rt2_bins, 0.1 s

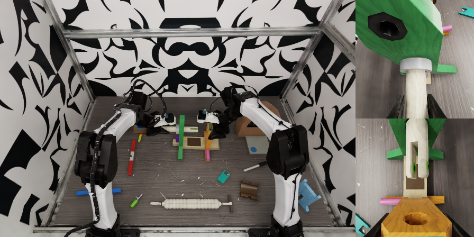R 412 -87 129, 3 50 -87, 100 -4 1, 68. L 420 111 136, 17 -70 -69, -96 3 -26, 29. Camera -126 59 882, 63 0 -78, 0 -100 0

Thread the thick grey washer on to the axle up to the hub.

0 128 128 128 128 128 128 69 128 128 128 128 129 129 132
